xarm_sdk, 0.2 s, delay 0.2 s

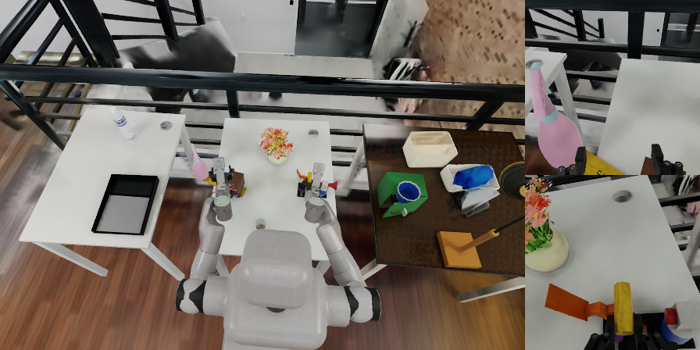R 547 -154 123, 82 -3 -57, -11 -99 -10, 19. L 558 241 182, 91 19 -37, 20 -98 -1, 69. Camera -130 26 1279, 52 3 -85, 5 -100 0
right.set_servo_cartesian([547.2, -153.7, 123.3, -170.3, -54.6, -14.2])
right.set_gripper_position(235)
left.set_servo_cartesian([557.6, 241.4, 182.4, -178.8, -68.2, 10.5])
left.set_gripper_position(842)

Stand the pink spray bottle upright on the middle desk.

right.set_servo_cartesian([543.9, -192.5, 125.0, -177.7, -55.1, -8.2])
right.set_gripper_position(51)
left.set_servo_cartesian([541.1, 323.6, 213.0, -179.6, -70.0, 20.3])
left.set_gripper_position(844)
